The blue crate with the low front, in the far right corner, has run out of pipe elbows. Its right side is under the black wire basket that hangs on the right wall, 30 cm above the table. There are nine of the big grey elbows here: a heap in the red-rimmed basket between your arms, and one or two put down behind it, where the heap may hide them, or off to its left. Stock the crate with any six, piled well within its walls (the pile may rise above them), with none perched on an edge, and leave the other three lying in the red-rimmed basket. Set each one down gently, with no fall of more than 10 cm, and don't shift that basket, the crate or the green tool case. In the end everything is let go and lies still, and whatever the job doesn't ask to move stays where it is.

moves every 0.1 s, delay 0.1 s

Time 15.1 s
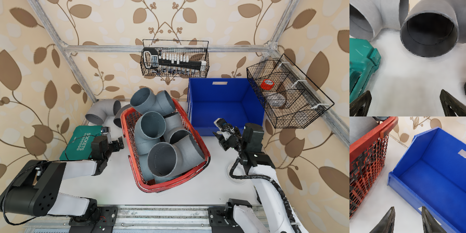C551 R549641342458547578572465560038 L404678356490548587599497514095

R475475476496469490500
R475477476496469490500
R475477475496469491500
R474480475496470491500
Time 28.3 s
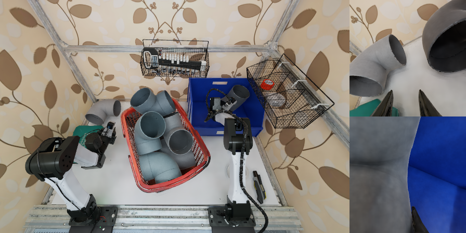C551 R593682405579543544552493415010 L400672374506520598589544486036

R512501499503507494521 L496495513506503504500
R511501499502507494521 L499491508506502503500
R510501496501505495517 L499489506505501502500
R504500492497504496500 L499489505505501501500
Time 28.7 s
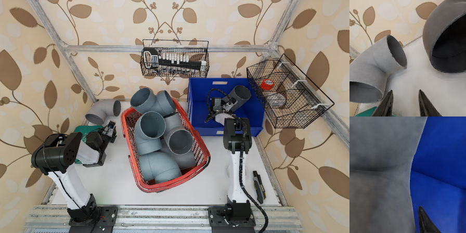C551 R596682407581539544548497413029 L400673377507518598587547485036

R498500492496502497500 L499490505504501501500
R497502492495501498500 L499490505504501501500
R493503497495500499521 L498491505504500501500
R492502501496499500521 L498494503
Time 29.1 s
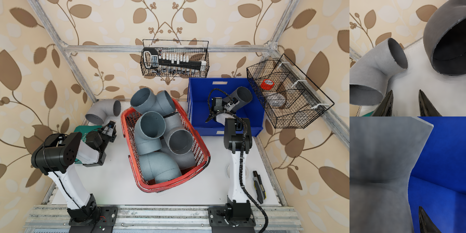C551 R598682406584536541545496411034 L400672377508516598586548485036

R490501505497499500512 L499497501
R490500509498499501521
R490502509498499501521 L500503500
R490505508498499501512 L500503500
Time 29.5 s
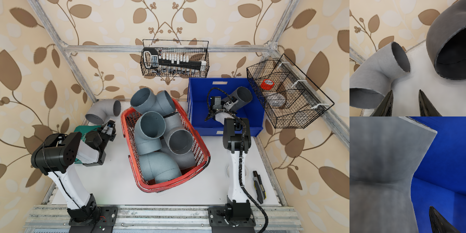C551 R596680408584536540545494411064 L399670378508514599586549487036

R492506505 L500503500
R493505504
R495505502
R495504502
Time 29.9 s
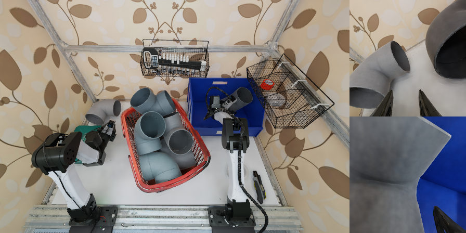C551 R595680409584536539545493411070 L399670378508514599586549486036

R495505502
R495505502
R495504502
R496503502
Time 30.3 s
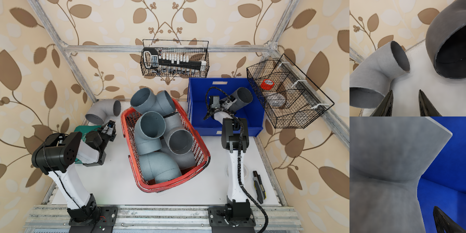C551 R595681409584537539545493411070 L399670378508514599586549486036

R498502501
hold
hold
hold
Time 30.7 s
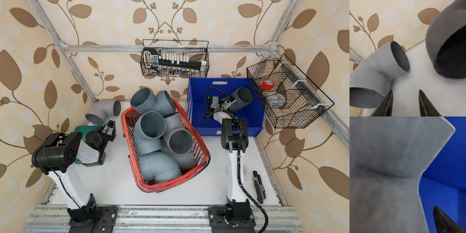C551 R594681409584537539545493411070 L399670378508514599586549486036

L512504503499498492500
L524508506498496485500
L533513510496497482500
L535516512494499482500
L521513519495498483500
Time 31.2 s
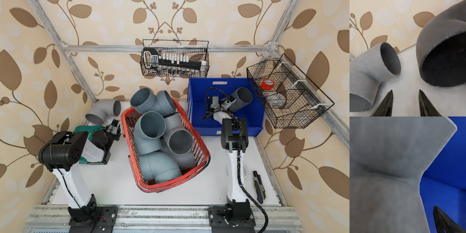C551 R594681409584537540545493411070 L407673380509515598591539485036

L512511523496498485500
L506509522496498488500
L505508518497498492500
L504507514497499495500
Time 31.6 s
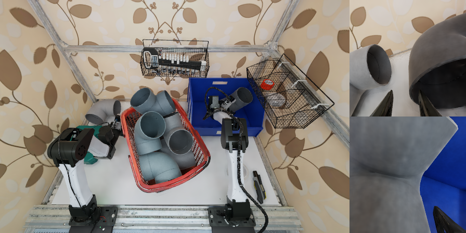C551 R594681409584537540545493411070 L411674388510514598595528486036

L504507511497499497500
L503507509497500498500
L503507506497500498500
L503507505497500498500
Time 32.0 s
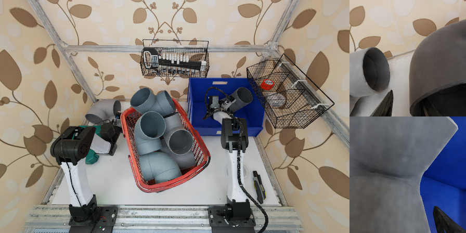C551 R594681409584538540545493411070 L412674393510513599596525487036

L503508506497500498500
L503507507497500499500
L503507507
L503507504
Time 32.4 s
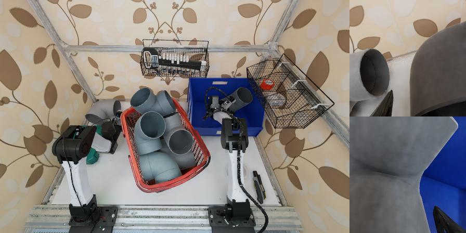C551 R594682409584538540545493411070 L412674395510513599596525487036

L503507501497500499500
L503508499497500499500
L503507499
L503507499
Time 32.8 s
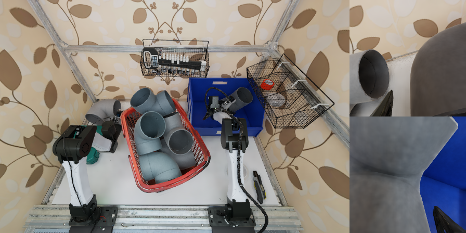C551 R594682409584538540545493411070 L412674396510513599596525487036

L503506499
L502505499
L501504499
L500502500
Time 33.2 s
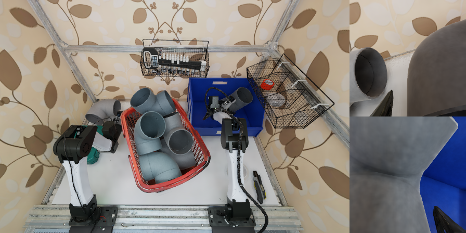C551 R594682409584538540545493411070 L413675396510515598596524486036

hold
hold
hold
hold
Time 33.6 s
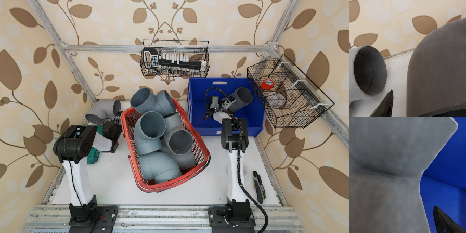C551 R594682409584538540545493411070 L413676396510516598596524486036

L500499500500500500464
L500499500500500500464
L500499500500500500485
L499499500501500500492
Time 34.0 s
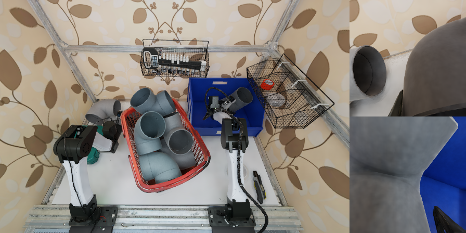C551 R594682409584538540545493411070 L413676396510516598596523486009

L499499500501500500492
L500499500501500500492
L498489503501500499492
L497479507502501498492
L491467511499502494492
L487456513497503490492
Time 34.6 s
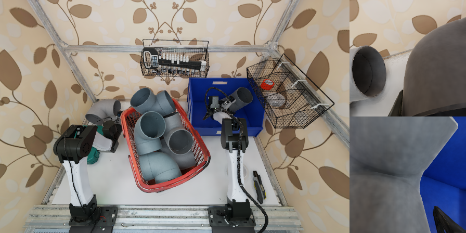C551 R594682409584538540545493411070 L413676397510517598596523486009

L480445511498503488492
L476435510501502487492
L478425510506502486492
L489429510510503489492
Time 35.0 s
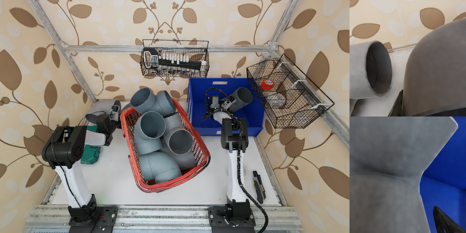C551 R594682409584538540545493411070 L405673399511530595598513485009

L498435509512504492492
L497432506513504491492
L490425504512504490492
L491422505515503491492
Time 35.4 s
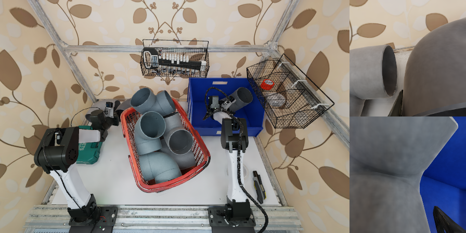C551 R594682409584538540545493411070 L401669399513534593599506485009

L493422508517502493492
L492418507518503493492
L496428506516504493492
L492420501515504492492
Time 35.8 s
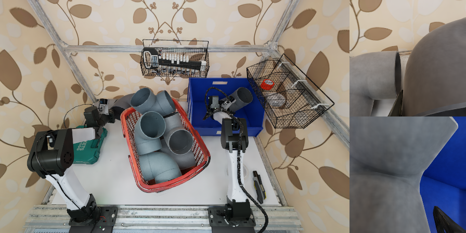C551 R594682409584538540545493411070 L397662399513533594599500486009

L493423501516503493492
L497427502517503495492
L496420500518504494492
L499428501516504495492
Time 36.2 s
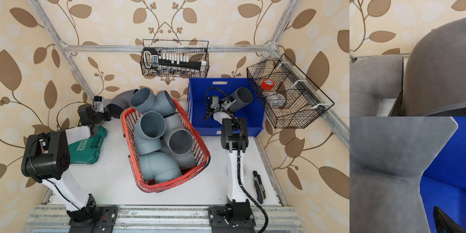C551 R594682409584538540545493411070 L394657398514532594599495487009

L493418497516504493492
L494420499517503495492
L498426500518504496492
L501433501517504497492
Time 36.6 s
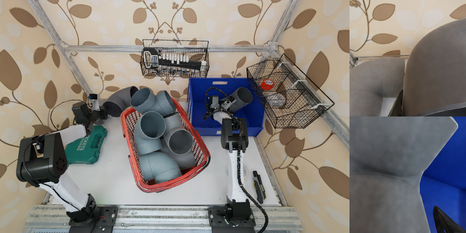C551 R594682409584538540545493411070 L391652397515532593599490487009

L501428495516505495492
L497417488516505493492
L496415490518504494492
L499419495519504496492
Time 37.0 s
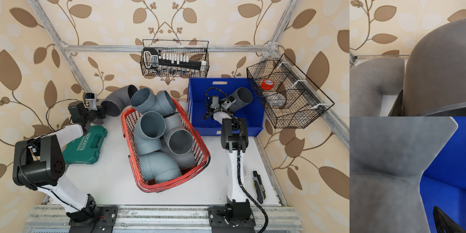C551 R594682409584538540545493411070 L390649395517533593598485487009

L501418493518505496492
L503429492516505496492
L502423484515505495492
L503425487517504496492
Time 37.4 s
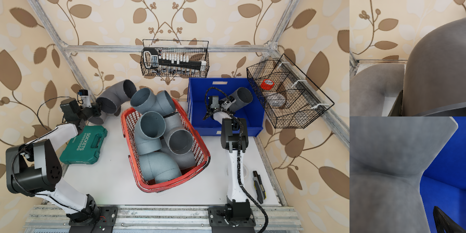C551 R594682409584538540545493411070 L388641393519529594597481486009

L505418482517505496492
L506425487517506497492
L506422481516506496492
L505429485516505497492
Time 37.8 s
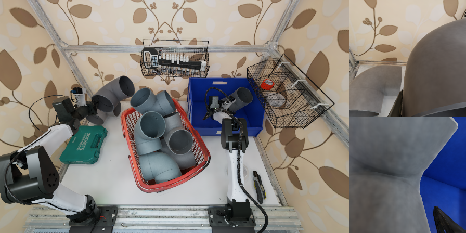C551 R594682409584538540545493411070 L388634389521527594596477485009

L505435487515505498492
R495497495 L510429483516506499492
R490496489 L515423476516506499492
R491494490 L513426478516506499492
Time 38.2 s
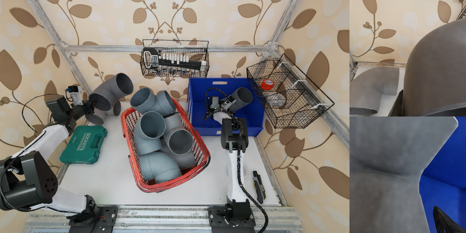C551 R594683408584538539545492411070 L388629386523526594595474484009

R491488496 L511430484517505500492
R488482497504501500500 L512430482517506500492
R489484495503502500500 L510440484514505499492
R483484493503500500500 L518432479515505501492
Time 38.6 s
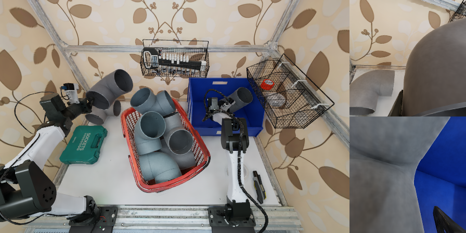C551 R592683406583539539546491411070 L390622382525523594594473482009

R477483493504498501500 L524422477517506503492
R481486494503498501500 L522426480518506504492
R479483496505498502500 L525423479518506505492
R485485498505499501500 L520434483517505505492
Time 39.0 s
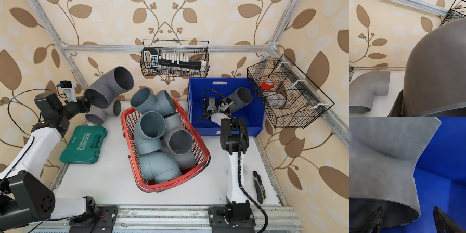C551 R587681404582539541547492412070 L394614378527521594594473479009

R485483499503495501500 L526434484516504507492
R483480502501490501500 L530431486517504509492
R480476505500486501500 L535425485518504511492
R482477509501488501500 L525430485518503509492
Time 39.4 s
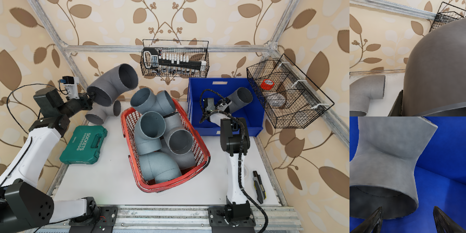C551 R584678402580540544551493414070 L401607376530520593594478475009

R485481510502490501500 L514438485518501507492
R487483509502489500466 L515439487518501508492
R487482506501485500466 L524435489518501510492
R487475506501483500481 L534426489520503512492
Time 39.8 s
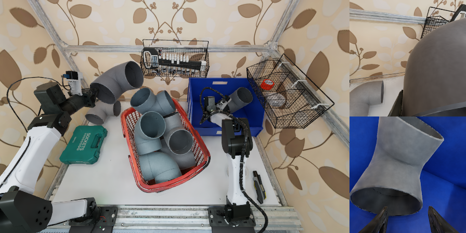C551 R582674403576540551558492419047 L408601375531519593595486472009

R489473509503486500500 L526432489519503509492
R491476511504490500500 L512443491517501506492
R493480509504489500500 L512450492516501506492
R494483505503486499500 L522446493516502507492
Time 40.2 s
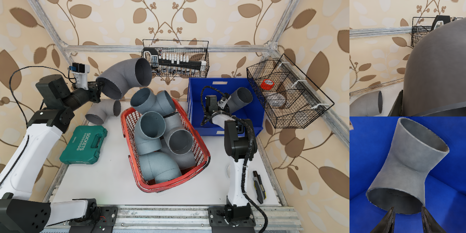C551 R579669404570539560567493426037 L417591374534516593594496466009

R495478503504483499500 L534437493519505508492
R495475506506486499500 L529438492519505506492
R499468504509483498500 L526440491519504507492
R500468500509479497500 L526444492518503509492
